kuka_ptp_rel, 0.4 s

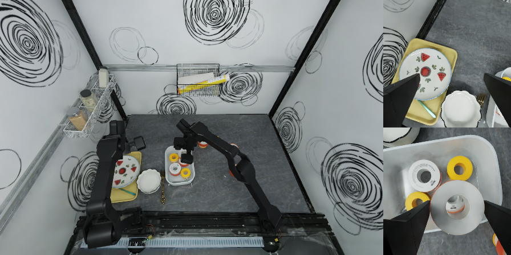R joints 46 138 132 -70 -12 -40, 341 95 114, 2 32 -95, 100 -5 0, 67. L joints 8 70 72 -61 -8 -14, 288 369 240, 48 21 -85, 41 -91 1, 85. Camera -123 58 896, 64 -1 -77, -1 -100 0

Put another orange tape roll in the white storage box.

R: PTP_REL {A1 -0.12, A2 -2.20, A3 -8.69, A4 6.90, A5 -0.34, A6 0.23}
R: GRIP(55.9)
L: GRIP(85.3)
